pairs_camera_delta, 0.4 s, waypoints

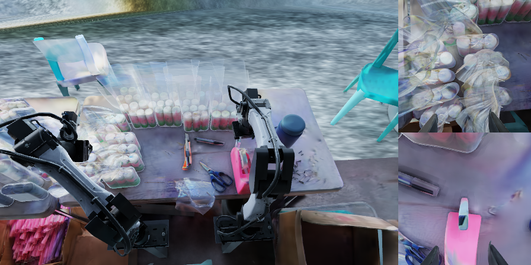R 176 16 967, -3 39 92, 99 -13 9, 47. L -383 52 760, 2 -2 100, 100 2 -2, 50. Camera 953, 0 -53 -85

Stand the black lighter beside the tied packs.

R: position x=-2 y=+33 z=+62 rotation rx=-0.3 ry=+1.4 rz=+1.6 grip=-1 | L: grip=+1
